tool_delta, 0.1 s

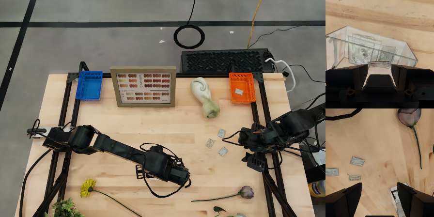R 300 882 203, -31 94 -14, -31 -24 -92, 50. L -22 985 164, 4 99 16, -99 6 -13, 39. Camera 1047, -1 91 40, 100 1 0

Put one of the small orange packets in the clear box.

R499490501501501500505 L498500485500500500515
